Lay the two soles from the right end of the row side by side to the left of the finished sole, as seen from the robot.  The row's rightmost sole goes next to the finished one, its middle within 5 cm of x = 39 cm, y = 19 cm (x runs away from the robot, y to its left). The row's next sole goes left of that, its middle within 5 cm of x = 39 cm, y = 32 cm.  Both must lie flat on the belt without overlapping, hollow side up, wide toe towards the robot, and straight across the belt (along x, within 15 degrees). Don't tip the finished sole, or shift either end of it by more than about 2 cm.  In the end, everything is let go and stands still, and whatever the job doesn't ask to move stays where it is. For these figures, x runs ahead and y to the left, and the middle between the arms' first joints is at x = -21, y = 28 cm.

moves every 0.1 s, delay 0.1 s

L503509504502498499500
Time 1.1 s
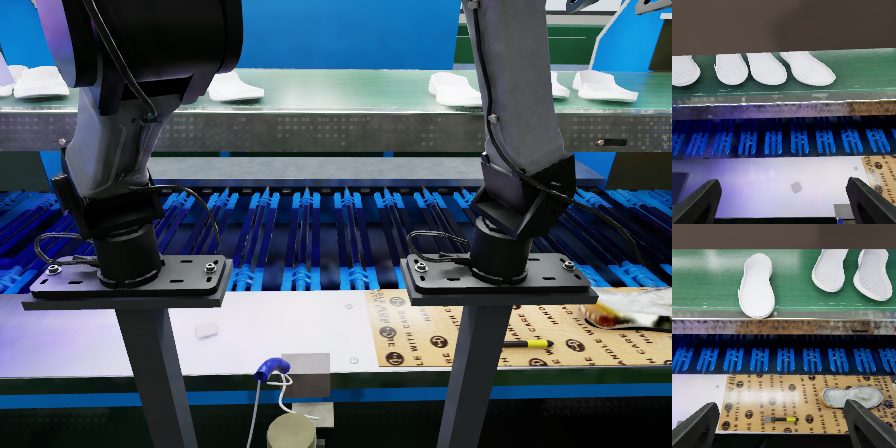C528 R586501409496558581600501504092 L430497403496554584600503503092

L506518508504496497500
L510528512507495498500
L506528516510491499500
L499519517511489500500
L495515520513486501500
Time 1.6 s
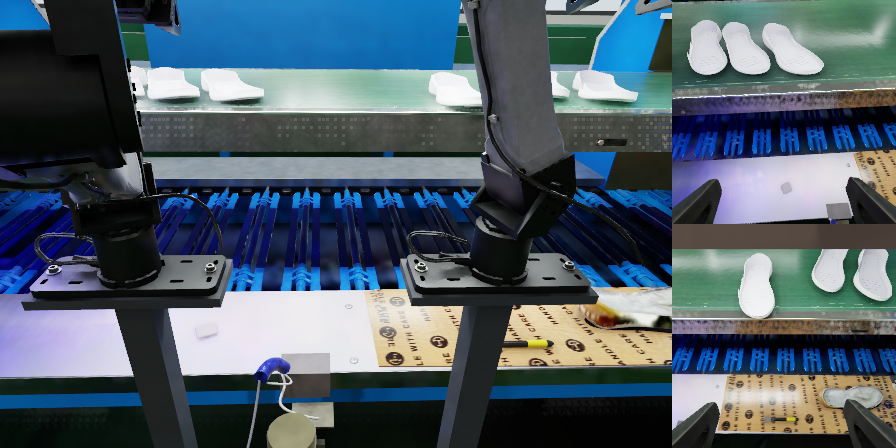C528 R586501409496558581600501504092 L438512406503554584600499497092

L494514522515484501500
L499519524516485501500
L494507519515485500500
L493501524515482500500
L496497530516482499500
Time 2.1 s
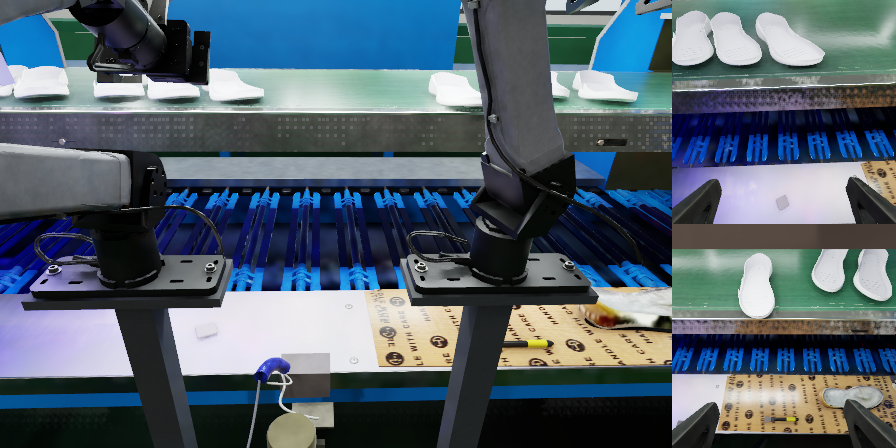C528 R586501409496558581600501504092 L441525412494547588600502505092

L505506535515483499500
L500503528512485499500
L501494531513483498500
L504485536514482497500
L511489542512482497500
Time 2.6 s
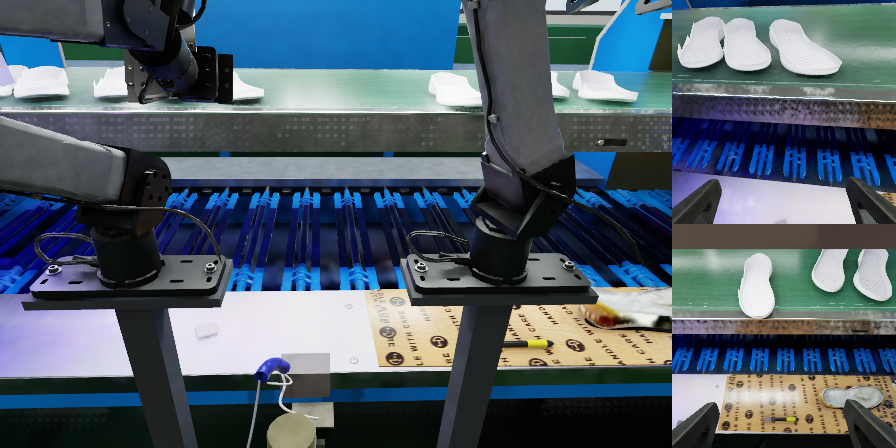C528 R586501409496558581600501504092 L445531422485543589599504515092

L508489532511485497500
L507478534514485496500
L511469539516484494500
L516470546514483495500
L513475536512486495500
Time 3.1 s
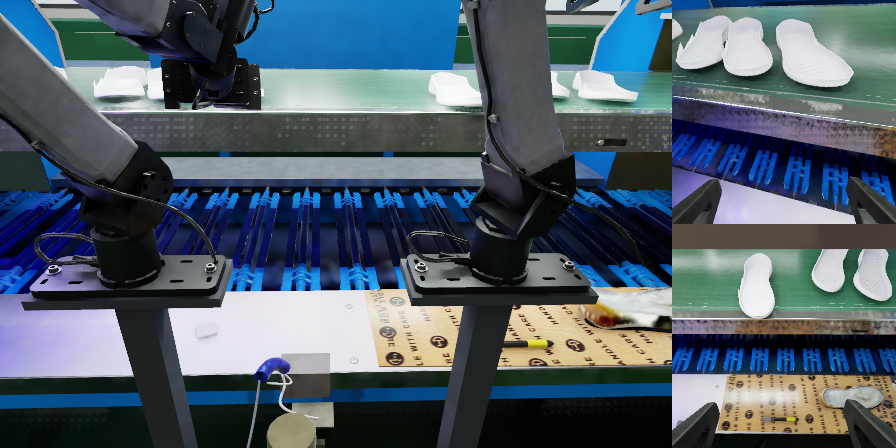C528 R586501409496558581600501504092 L451536437470542586595507530092

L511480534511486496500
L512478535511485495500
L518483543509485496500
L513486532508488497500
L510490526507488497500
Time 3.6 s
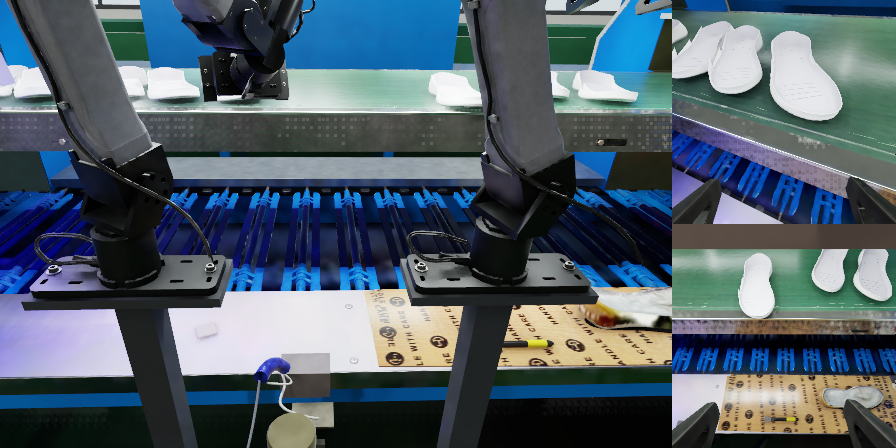C528 R586501409496558581600501504092 L458536451460539583591505542092

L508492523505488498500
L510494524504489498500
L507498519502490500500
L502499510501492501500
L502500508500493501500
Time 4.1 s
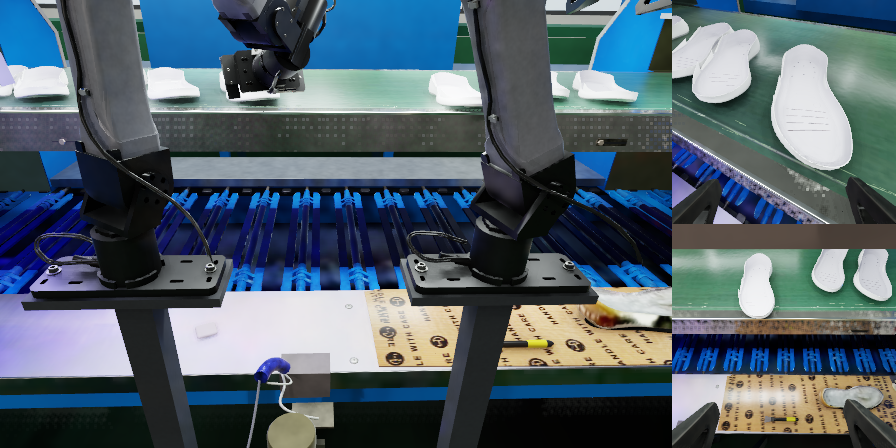C528 R586501409496558581600501504092 L461536459454538580587500550092

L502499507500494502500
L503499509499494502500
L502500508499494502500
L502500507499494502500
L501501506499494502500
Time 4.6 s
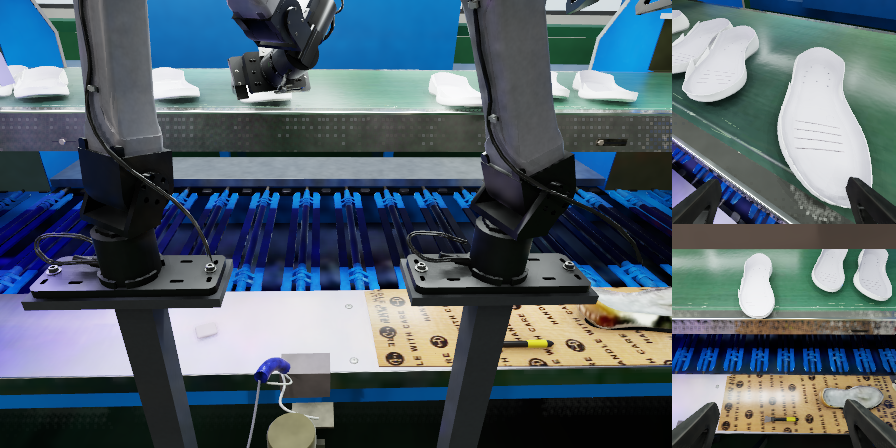C528 R586501409496558581600501504092 L463537463452539578585499553092

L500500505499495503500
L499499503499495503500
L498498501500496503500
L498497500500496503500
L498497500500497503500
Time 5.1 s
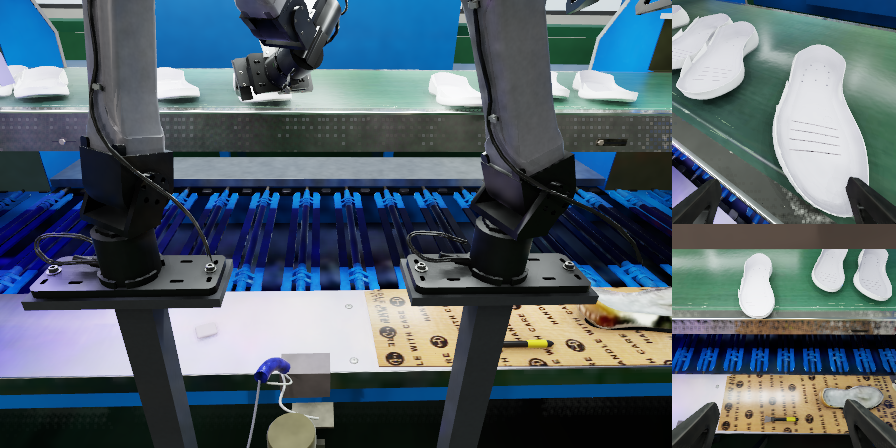C528 R586501409496558581600501504092 L464537464450541577584499555092

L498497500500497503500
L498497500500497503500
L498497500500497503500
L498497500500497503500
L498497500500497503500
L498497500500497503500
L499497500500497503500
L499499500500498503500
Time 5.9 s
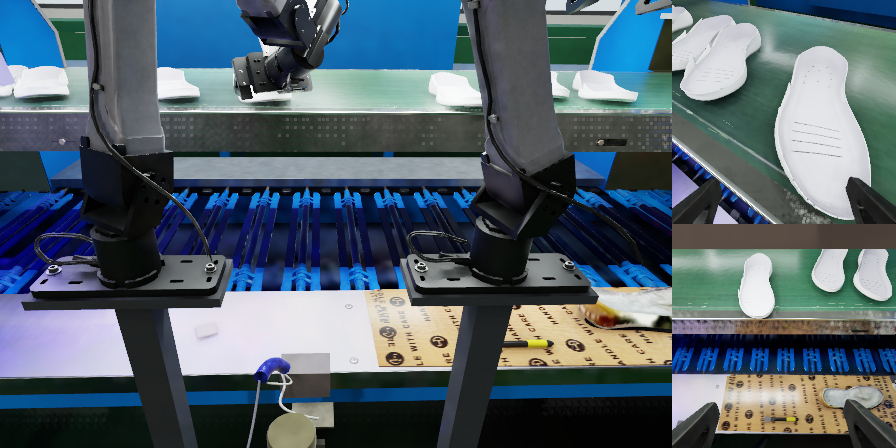C528 R586501409496558581600501504092 L463537464448540576583500556092

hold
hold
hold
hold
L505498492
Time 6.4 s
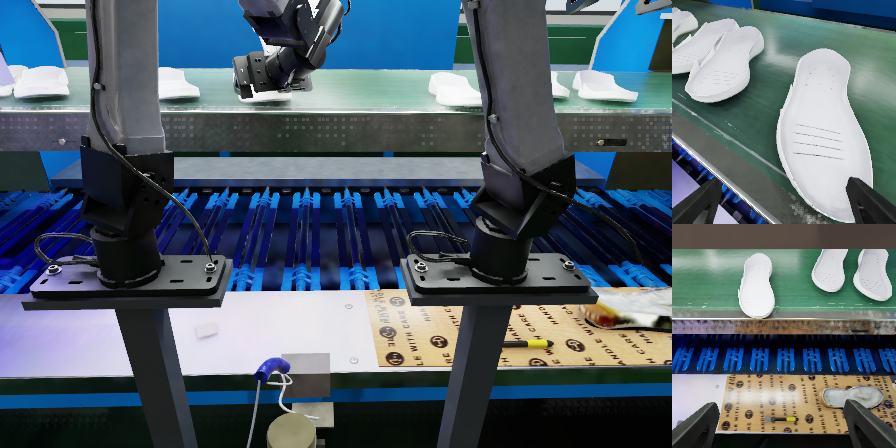C528 R586501409496558581600501504092 L463537464447539575582501557092

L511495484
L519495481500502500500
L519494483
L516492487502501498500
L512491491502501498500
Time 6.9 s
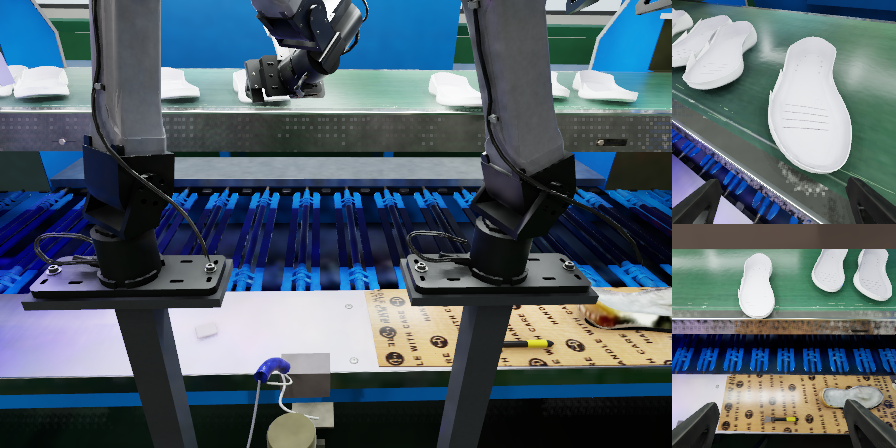C528 R586501409496558581600501504092 L471538459449540577584503554092

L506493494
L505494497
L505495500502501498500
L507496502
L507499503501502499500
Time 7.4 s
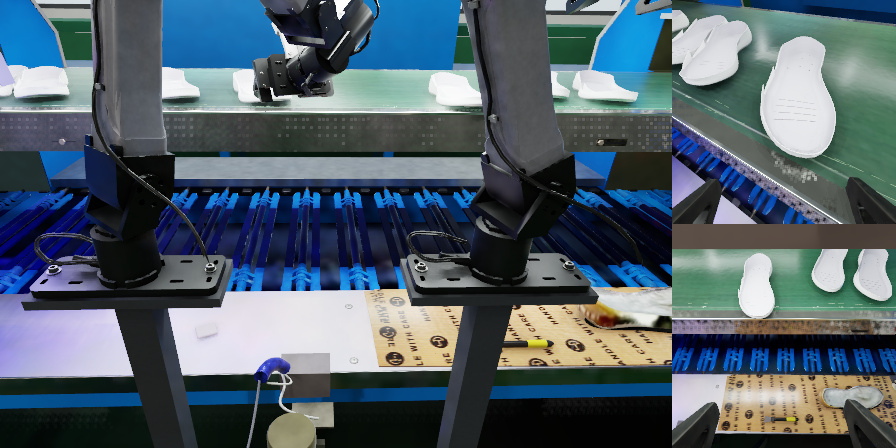C528 R586501409496558581600501504092 L473537458451540577585503553092

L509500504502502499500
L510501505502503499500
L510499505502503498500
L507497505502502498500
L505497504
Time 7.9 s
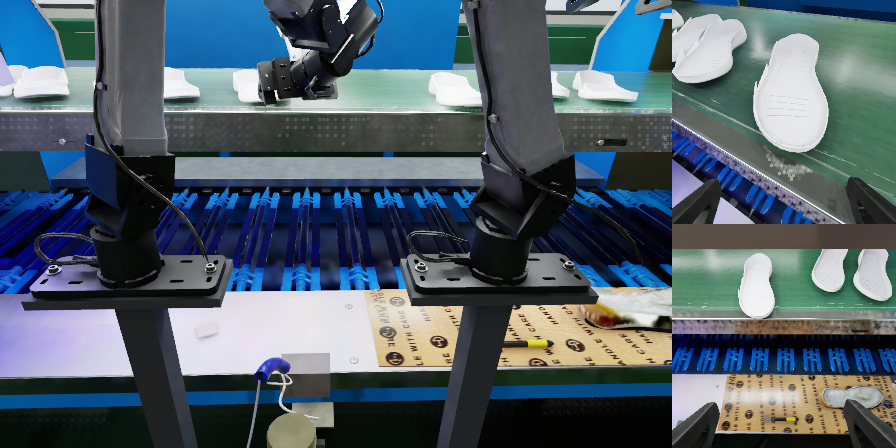C528 R586501409496558581600501504092 L475538458452539578586503552092

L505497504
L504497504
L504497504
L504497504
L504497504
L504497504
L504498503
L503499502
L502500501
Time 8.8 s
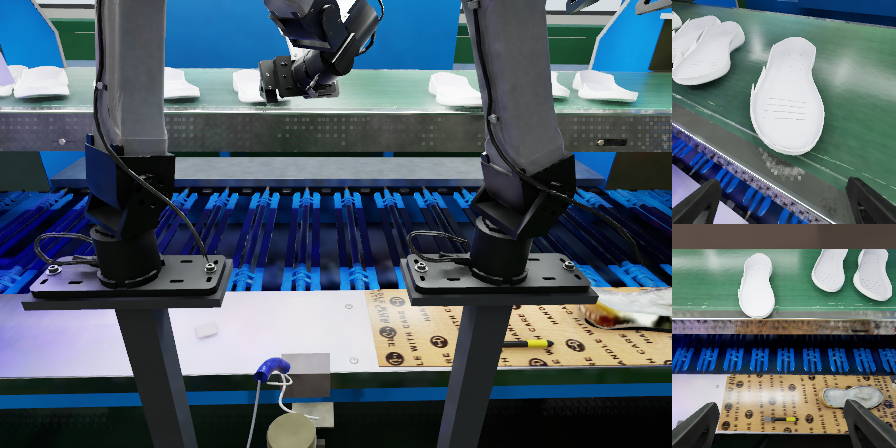C528 R586501409496558581600501504092 L476537459452539579586501551092

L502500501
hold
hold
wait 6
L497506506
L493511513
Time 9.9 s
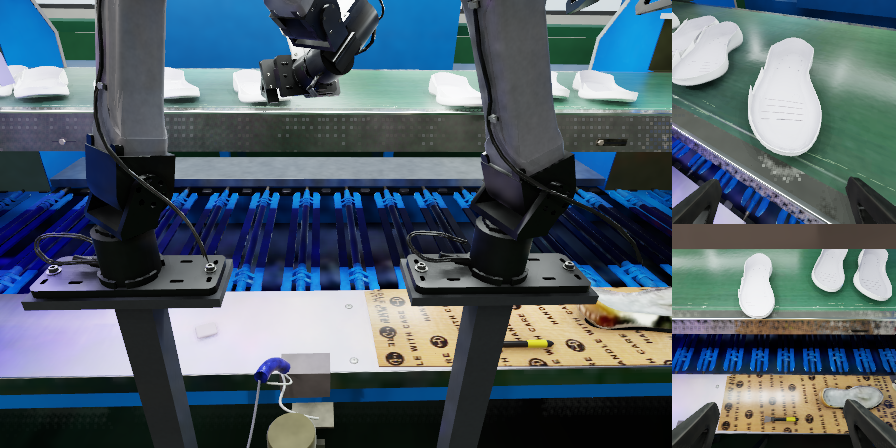C528 R586501409496558581600501504092 L477537459453539579586501551092

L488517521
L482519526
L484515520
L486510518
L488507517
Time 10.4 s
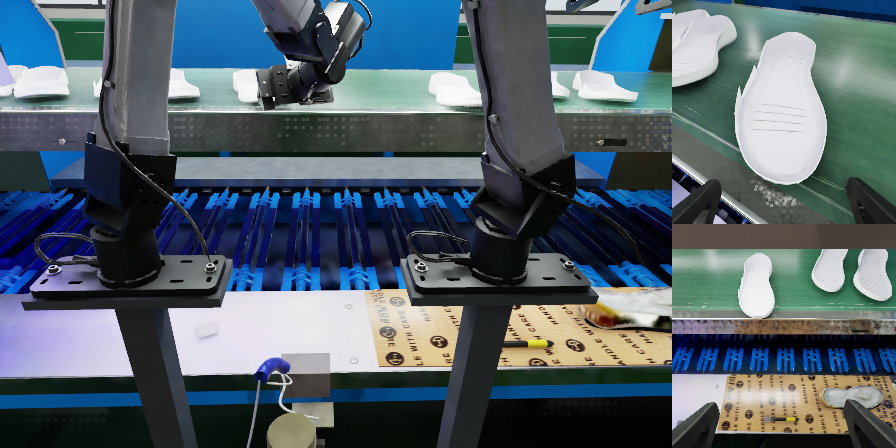C528 R586501409496558581600501504092 L473542467454539580586501550092

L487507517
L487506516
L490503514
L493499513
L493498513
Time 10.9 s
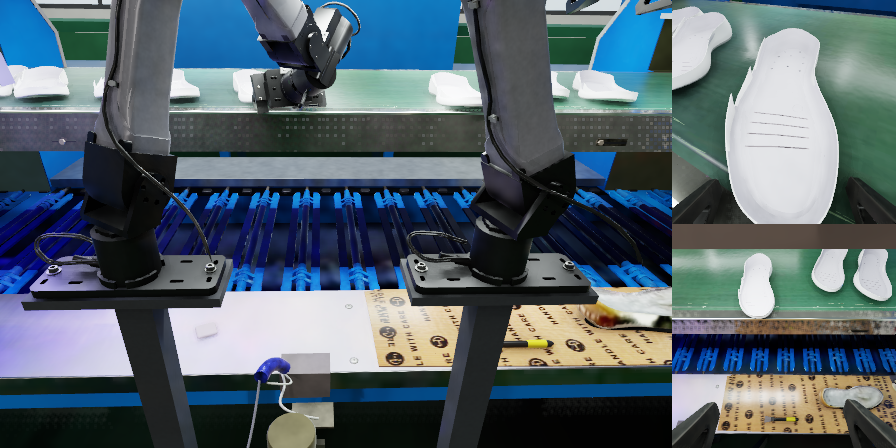C528 R586501409496558581600501504092 L470545472454540579587502550092

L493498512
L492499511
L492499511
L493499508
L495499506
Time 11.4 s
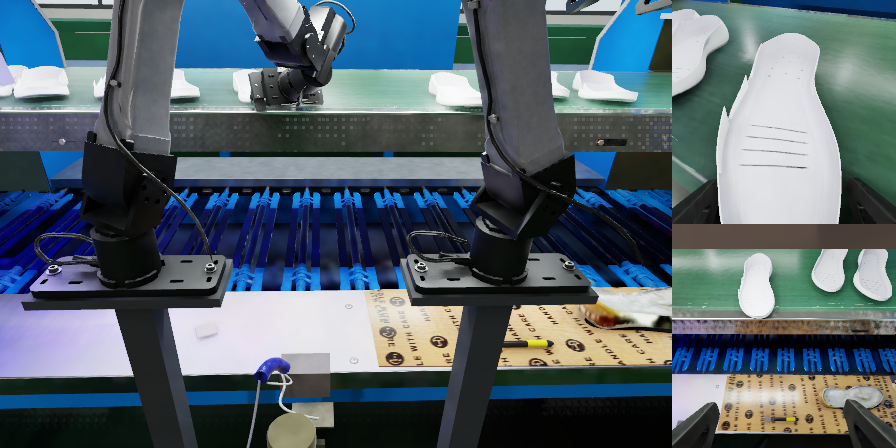C528 R586501409496558581600501504092 L468545475454539579587502550092

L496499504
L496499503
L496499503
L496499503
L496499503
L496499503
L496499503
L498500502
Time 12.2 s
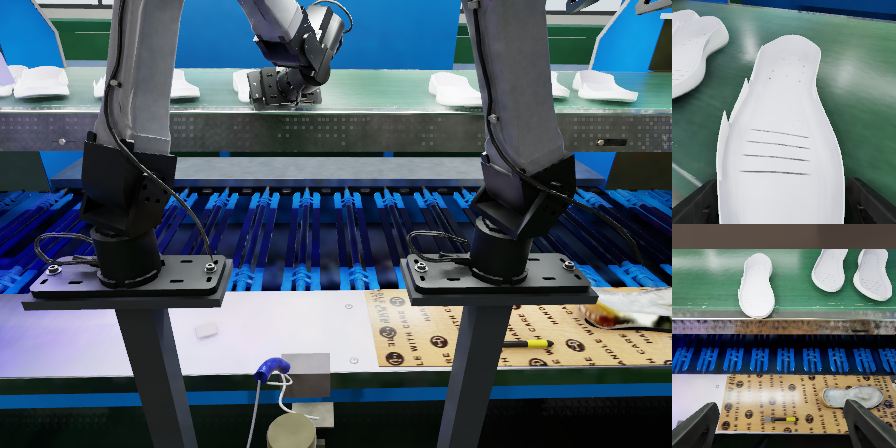C528 R586501409496558581600501504092 L468544476454539580587501550092

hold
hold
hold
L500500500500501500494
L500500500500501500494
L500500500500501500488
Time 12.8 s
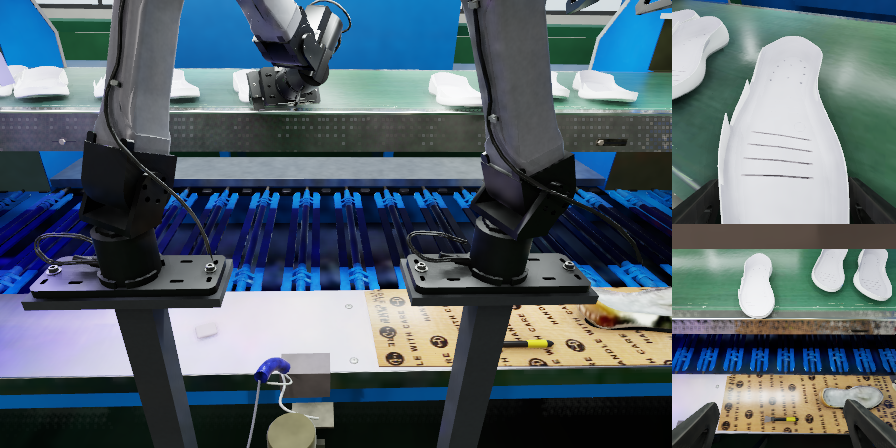C528 R586501409496558581600501504092 L467544476454539580587501549088

L499500500500500500488
L499500499500500500494
L499500499500500500494
L500487499502500501494
L502473500505500503504
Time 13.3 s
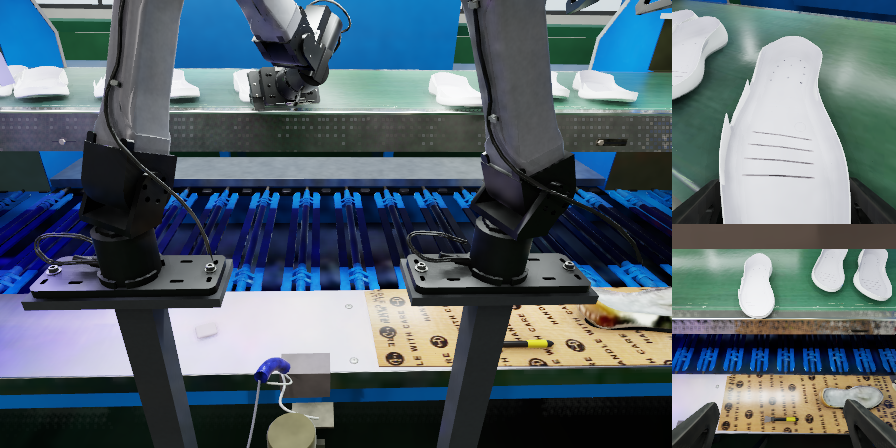C528 R586501409496558581600501504092 L467544476454539580587501549088

L515466502506504503500
L528461505507507502500
L526462505507506501500
L535469505506509500500
L539479505505510500500
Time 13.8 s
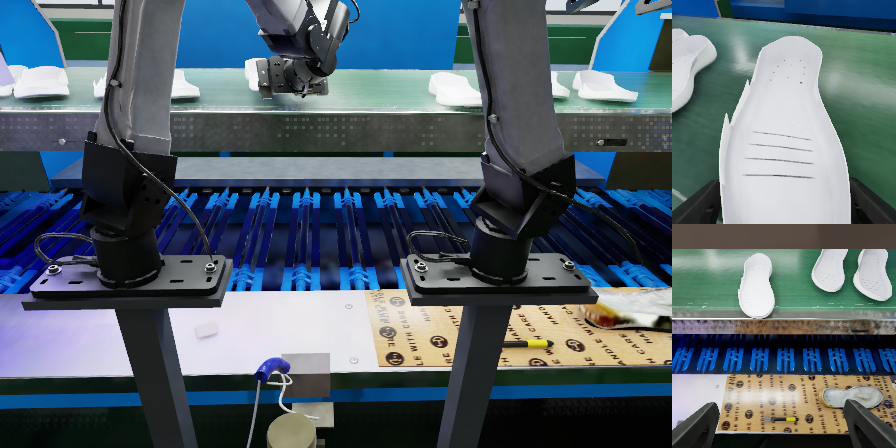C528 R586501409496558581600501504092 L474538479459536584590503543088

L546485507504513499500
L539490506503511499500
L541495506501512499500
L542496507501512499500
L550494509502514498500
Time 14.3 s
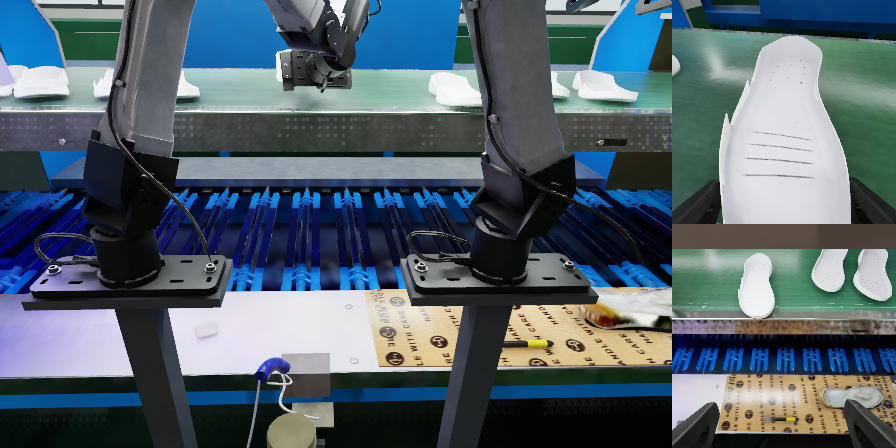C528 R586501409496558581600501504092 L486536481469535589595503532088

L542494505502512498500
L543496505501512498500
L541496505501511499500
L542496507501511498500
L531497502501509499500
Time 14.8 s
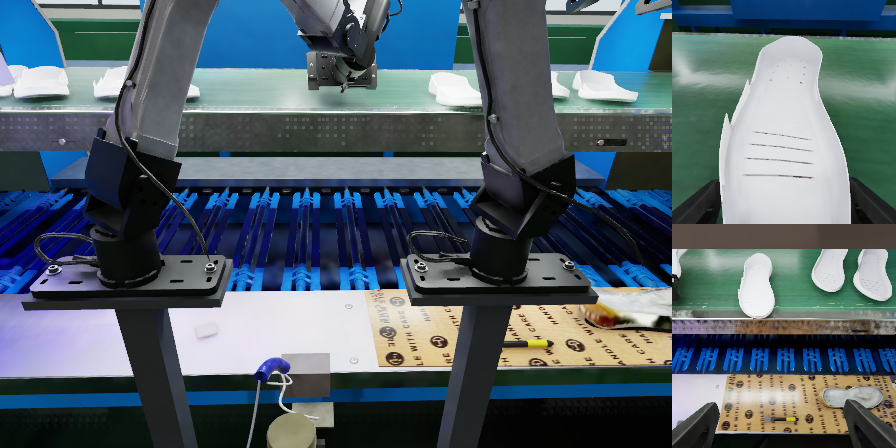C528 R586501409496558581600501504092 L501537485482535592598502518088

L524503500500507499500
L519506500499506499500
L519507501499505498500
L519506500500505498500
L515504498500504498500
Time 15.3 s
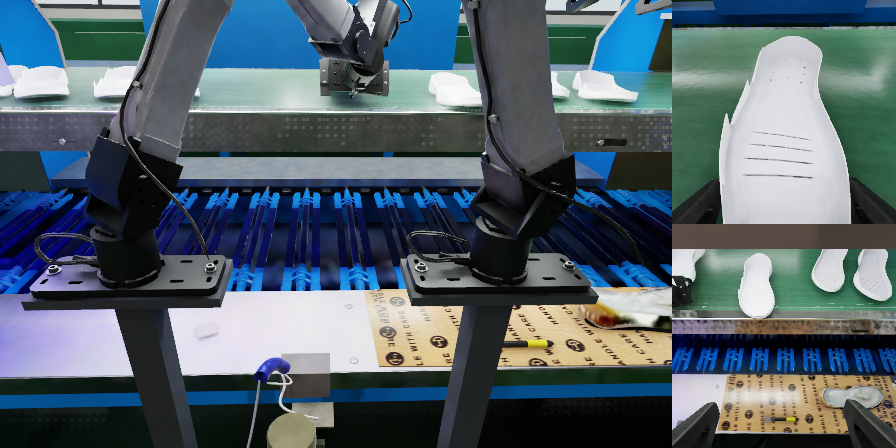C528 R586501409496558581600501504092 L507541486489538592599503511088

L513503498500503498500
L511502498
L510503498
L510503498501501498500
L509502498
